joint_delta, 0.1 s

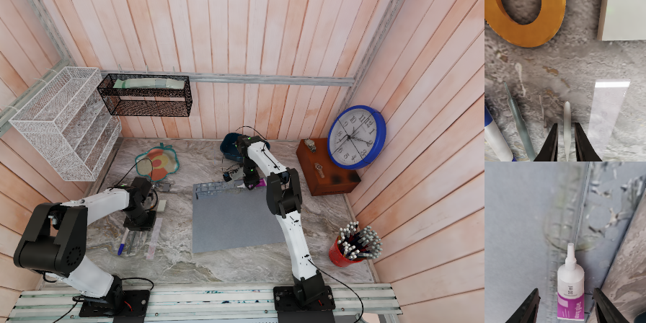R joints 20 146 132 -79 1 -83, 450 -141 34, -4 -2 -100, 97 23 -5, 56. L joints -7 94 49 -46 0 -7, 246 272 15, -3 1 -100, -1 -100 -1, 17. Camera -105 -59 853, 64 -5 -77, -3 -100 4

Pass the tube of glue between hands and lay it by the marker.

R502495455554497496501 L500488518475500500499
